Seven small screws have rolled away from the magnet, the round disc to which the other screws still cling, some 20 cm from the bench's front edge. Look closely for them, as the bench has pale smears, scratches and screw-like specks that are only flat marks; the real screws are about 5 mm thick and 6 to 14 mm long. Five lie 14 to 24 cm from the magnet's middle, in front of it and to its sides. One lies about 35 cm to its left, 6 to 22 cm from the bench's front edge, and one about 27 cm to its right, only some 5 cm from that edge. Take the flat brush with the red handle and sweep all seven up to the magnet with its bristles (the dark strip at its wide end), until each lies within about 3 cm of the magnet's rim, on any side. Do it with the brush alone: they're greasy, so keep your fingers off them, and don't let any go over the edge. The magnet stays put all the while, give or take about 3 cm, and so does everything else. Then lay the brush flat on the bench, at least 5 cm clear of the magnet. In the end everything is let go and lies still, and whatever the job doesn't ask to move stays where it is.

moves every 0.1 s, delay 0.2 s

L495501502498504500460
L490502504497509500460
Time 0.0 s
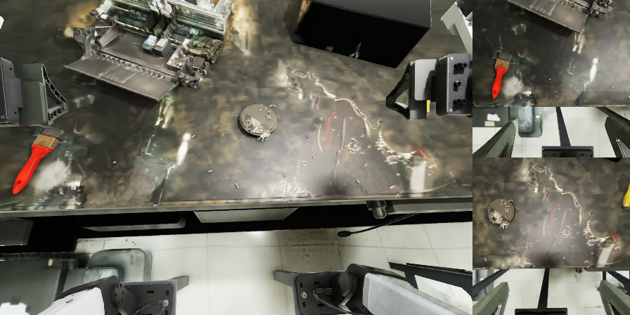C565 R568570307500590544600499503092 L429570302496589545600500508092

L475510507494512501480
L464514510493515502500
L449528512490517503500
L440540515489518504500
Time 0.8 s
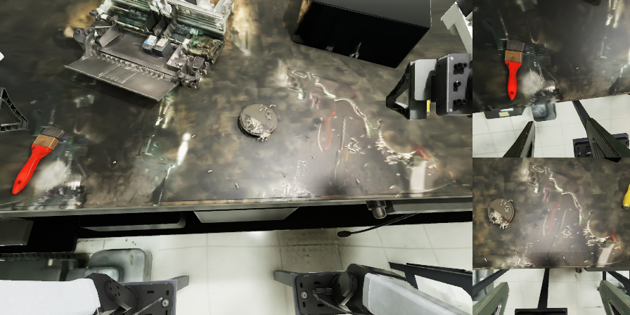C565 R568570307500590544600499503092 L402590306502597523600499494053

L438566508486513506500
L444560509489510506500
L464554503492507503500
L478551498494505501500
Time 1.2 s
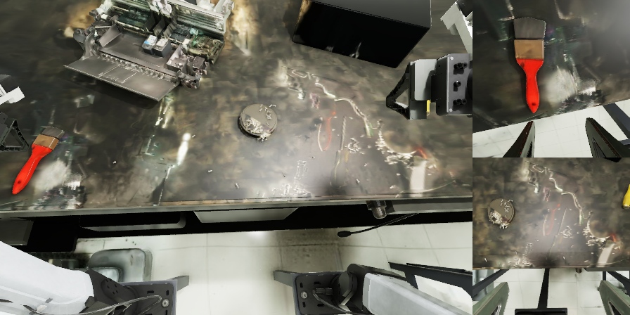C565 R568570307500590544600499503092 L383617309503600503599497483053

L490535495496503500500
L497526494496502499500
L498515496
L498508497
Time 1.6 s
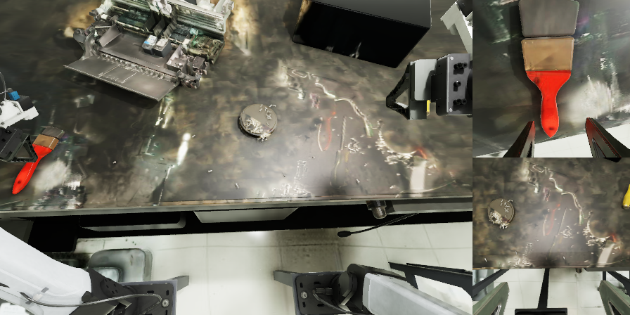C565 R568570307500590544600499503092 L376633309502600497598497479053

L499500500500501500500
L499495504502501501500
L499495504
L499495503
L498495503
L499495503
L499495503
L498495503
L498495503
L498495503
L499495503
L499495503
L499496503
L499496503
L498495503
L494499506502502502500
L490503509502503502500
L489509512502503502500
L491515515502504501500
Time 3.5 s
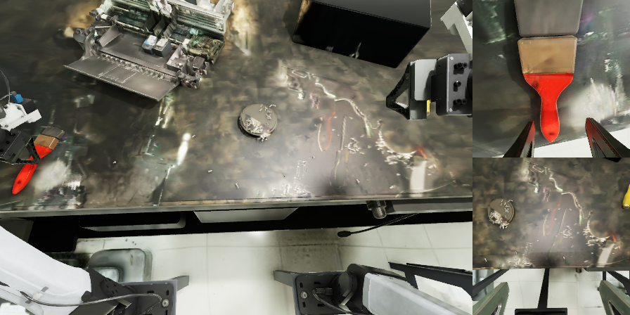C565 R568570307500590544600499503092 L376633310502600498598498479053

L497524507500503499500
L502529499498502497500
L504525496498502497500
L506523495498502497500
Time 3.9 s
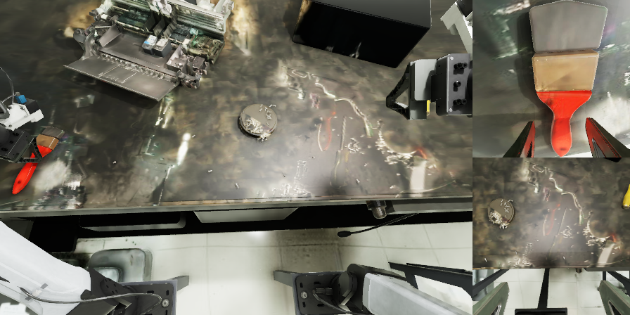C565 R568570307500590544600499503092 L373638312500600499597500477053

L504515498499502498500
L504512498
L504508499499501498489
L503504500500500499489
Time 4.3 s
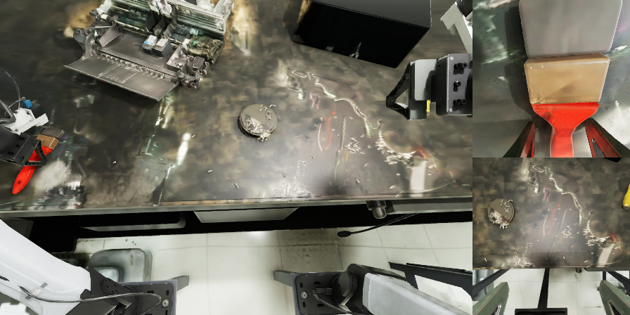C565 R568570307500590544600499503092 L374641312501600499597499477052

L504504499499500498460
L504504499499500498460
L504505499499500498476
L504505499500500498476
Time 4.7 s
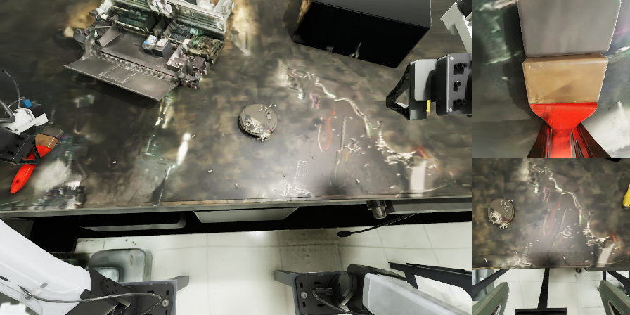C565 R568570307500590544600499503092 L373641312500600499597500477025

L504504499499500498476
L502496501500499499490
L500487502502497500490
L499480504503487500490
L498474505503478501490
L496474508504464502490
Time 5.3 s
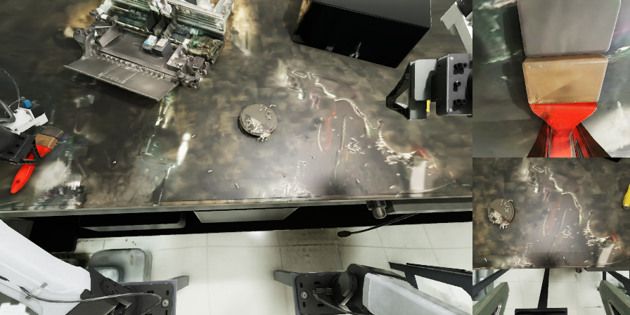C565 R568570307500590544600499503092 L374641312501600498598499478025

L496478508505453502490
L497483506505440502490
L497484506505432502490
L498484506505428501490
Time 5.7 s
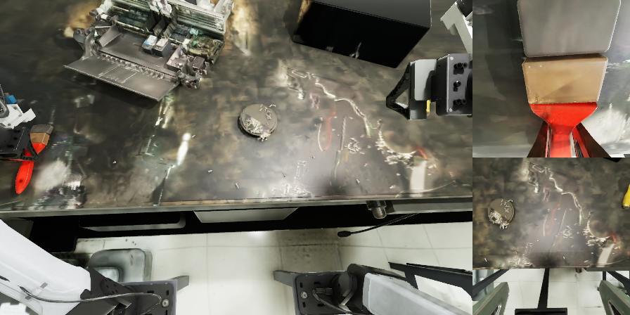C565 R568570307500590544600499503092 L374638312501600498599499512025

L498484505505426501490
L498484505505426501490
L498484505504426501490
L498484505504427501490
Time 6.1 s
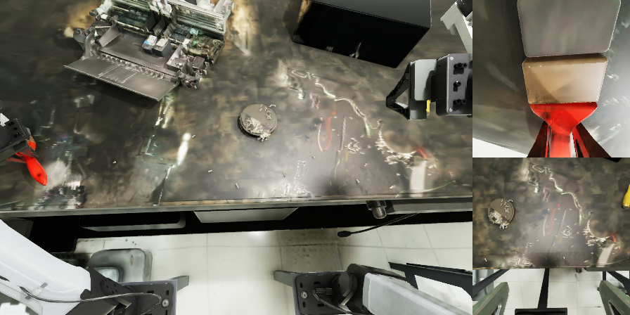C565 R568570307500590544600499503092 L374638312501600498563501578025

L497484505504428502490
L496484506504436502490
L496485505504443502490
L498494503503458502490
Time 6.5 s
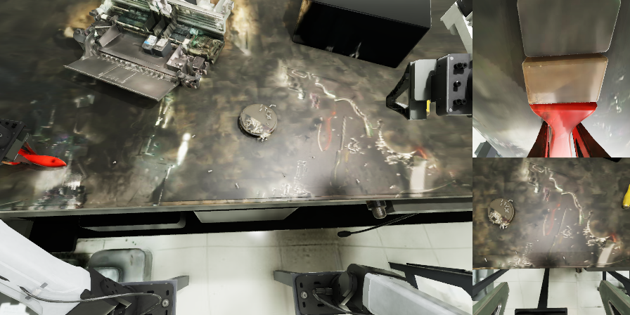C565 R568570307500590544600499503092 L374638312502600498508502600025

L500503501501469501490
L502512498500482500490
L503518497499491499490
L503516497498496498490
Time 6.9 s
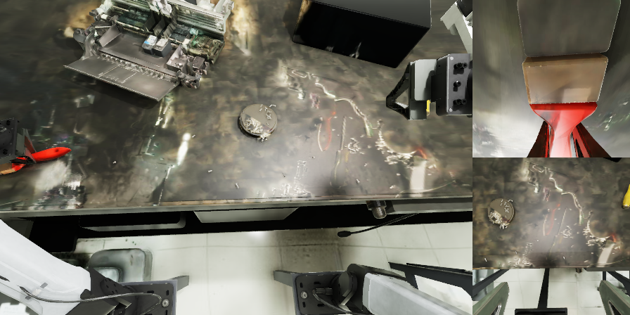C565 R568570307500590544600499503092 L374640313502600499465501594025

L502513498
L502513498
L503513498
L502509499499500499490
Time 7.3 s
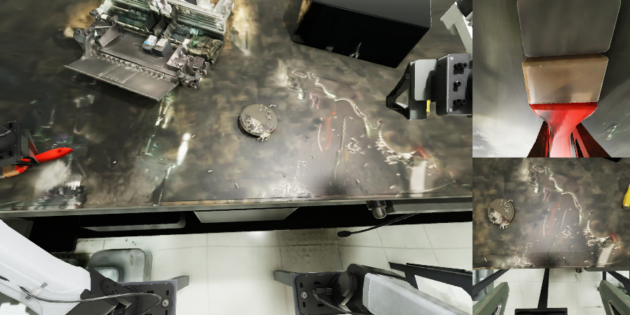C565 R568570307500590544600499503092 L374641312501600499463501593025

L501505500499501500490
L502505499499501500524
L501505499499501500524
L502505499499501499520
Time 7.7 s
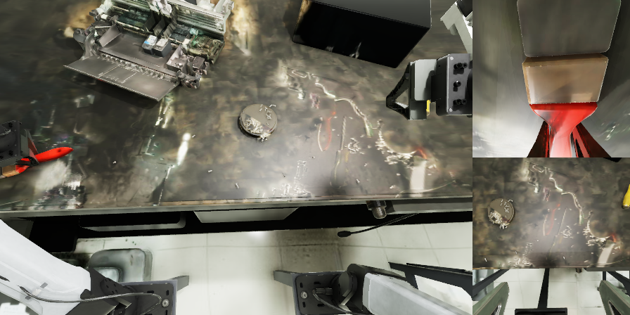C565 R568570307500590544600499503092 L374641313501600500462501593028

L502505499
L502505499
L502505499
L500490501500501500500
L498475502502501501500
L496463504503509501500
L493453505505516502500
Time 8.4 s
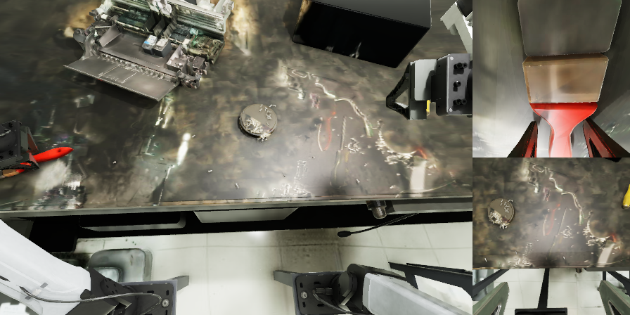C565 R568570307500590544600499503092 L374641312502600499463502593048

L492464505505534500524
L492478503505549498524
L488487500504565496512
L486494497502575495500
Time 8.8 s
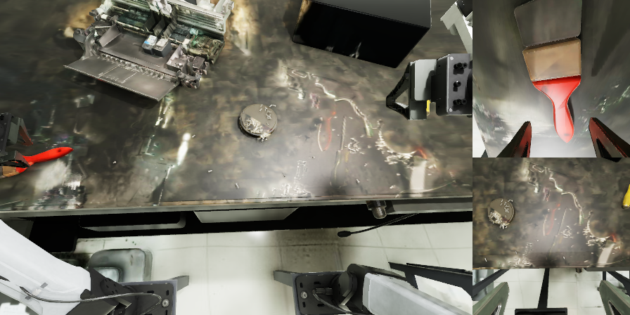C565 R568570307500590544600499503092 L375633313505600499482502598065

L484500495499581495500
L482500493497582496500
L484498496496584496500
L484497497495584497500
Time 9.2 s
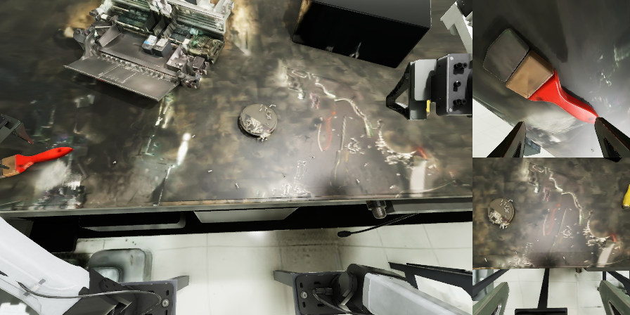C565 R568570307500590544600499503092 L372631311511599493558499582071

L484497497493585498500
L484497497492584498500
L487493497491585500500
L487490497490585501500
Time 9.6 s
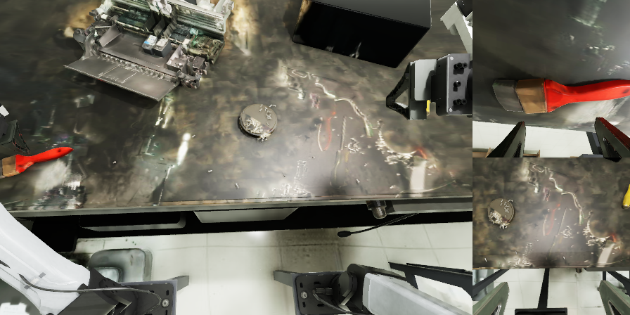C565 R568570307500590544600499503092 L368631310505598482599498515071

L489491495490583502500
L490484495491582503500
L491480496494572505500
L492482496495564506500
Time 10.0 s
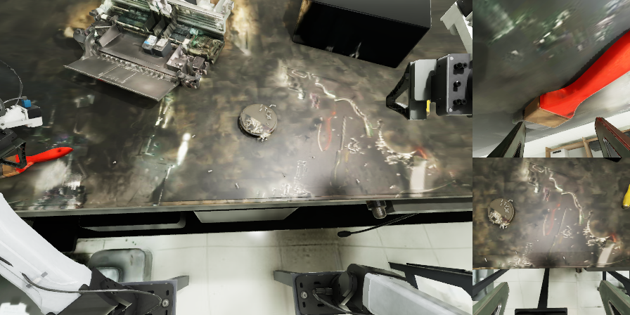C565 R568570307500590544600499503092 L366635309492597477585495447071

L495487495496544506500
L497490494497529504500
L497489496499516503500
L497487498500508503500
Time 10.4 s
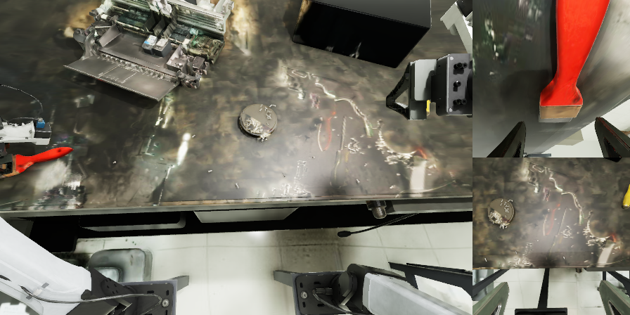C565 R568570307500590544600499503092 L363634308476596486543497410071

L498488499501502503500
L498490499502498502500
L497489499502497502500
L497489500502497503500
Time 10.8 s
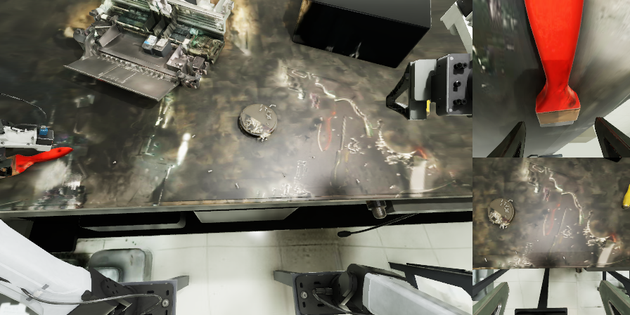C565 R568570307500590544600499503092 L364635308475596486534495406071

L497489500502498503500
L497489500502498503500
L497489500502498502500
L497489500502499502500
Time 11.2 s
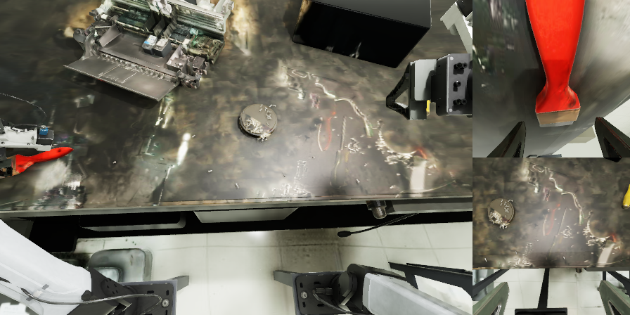C565 R568570307500590544600499503092 L364635308475596486535495406071

L497489500502499503500
L497489500502499503500
L497489500502498502500
L498489500502498502500
L497489500502498503500
L497489501502499503500
L497489500502499502500
L496491498503499503500
L494494497504500503500
L494505494502499502500
L494511492499499501500
L494511493
L495514495
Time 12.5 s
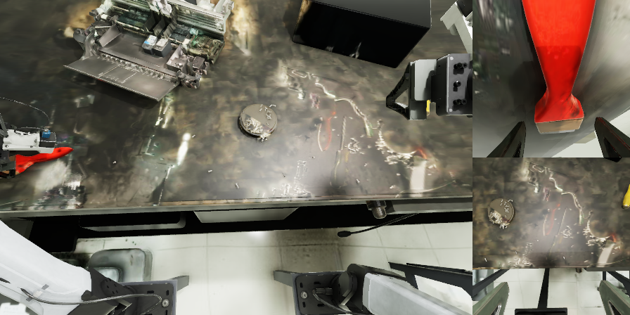C565 R568570307500590544600499503092 L363638307474596487535497406071

L497517494
L498519493
L498516493
L500517492
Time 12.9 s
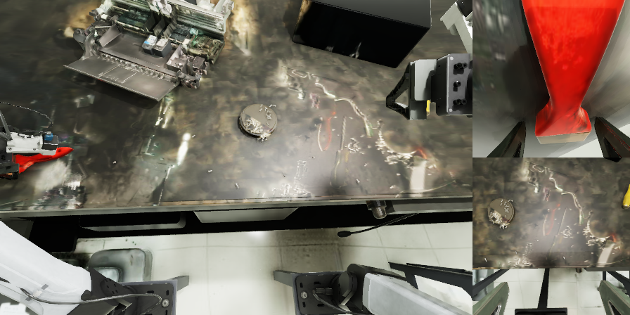C565 R568570307500590544600499503092 L362641308473596489535499406071

L501517491497499498500
L501517490497499498500
L503515493497499498491
L504513496498499498491
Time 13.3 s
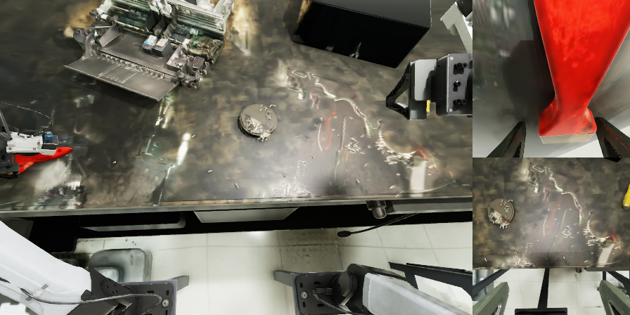C565 R568570307500590544600499503092 L361641308472595489535500406071

L504512497498499498460
L504512497498500497460
L505512497499499497460
L505513497499499497460
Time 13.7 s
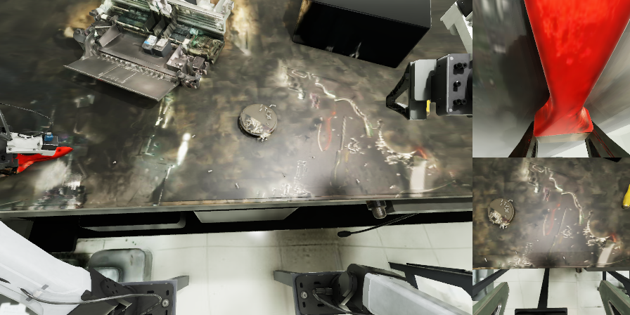C565 R568570307500590544600499503092 L361641308470595489536500407047

L505513497499499497460
L500494497500499499490
L496475497501499500490
L504466503505497496490
L508459511511495493490
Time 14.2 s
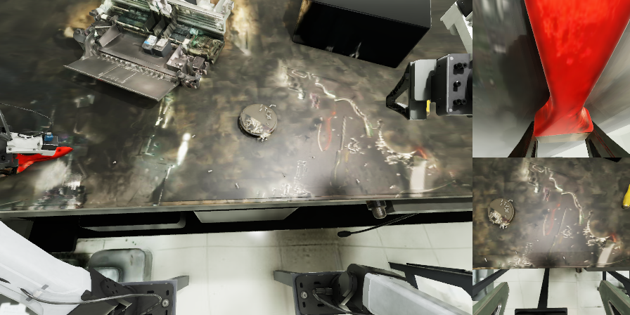C565 R568570307500590544600499503092 L362641307472595487536498407047

L526457519520492482490
L543456522525490472490
L562456521531487459490
L575458521534486450490
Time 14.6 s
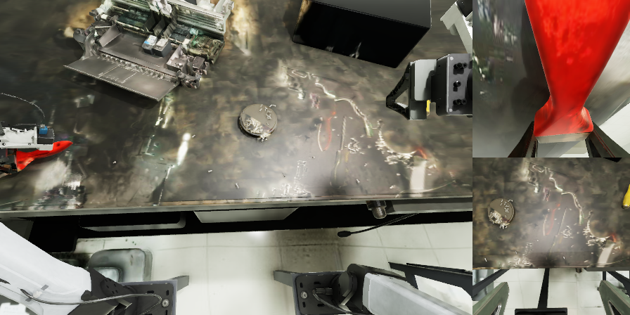C565 R568570307500590544600499503092 L368635307487599490538495408047

L577457519538486447490
L577456517541486446490
L571457512543486449490
L565457509545486452490
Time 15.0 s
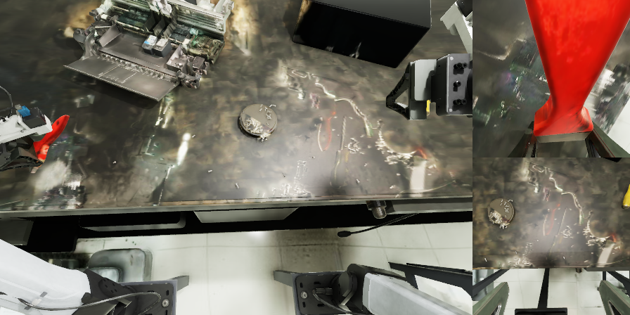C565 R568570307500590544600499503092 L389627309533593517550498413047

L556464505542487459490
L548470501538487465490
L534477500528490476490
L522481500520493484490
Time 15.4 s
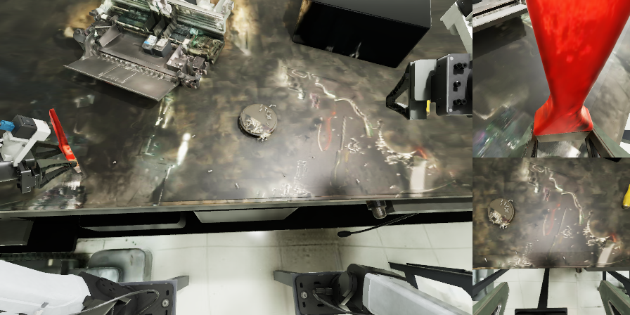C565 R568570307500590544600499503092 L413624307566552554564499423047

L508481503514495493490
L501482504511496497490
L499488504506498499490
L499495503502499499490
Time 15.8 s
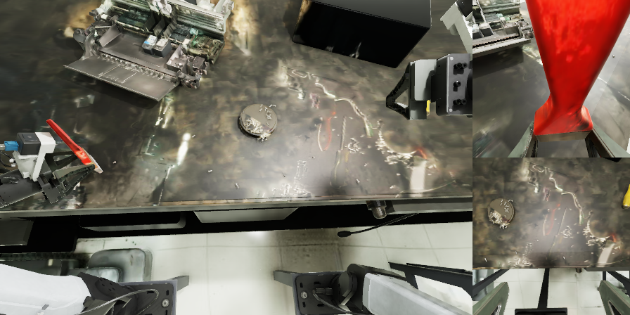C565 R568570307500590544600499503092 L419623306570537561567497425047

L499496502
L499495502
L499495502
L499495502
L499495502
L499495502
L499495502
L499496502
L499496502
L499496502
L499496502
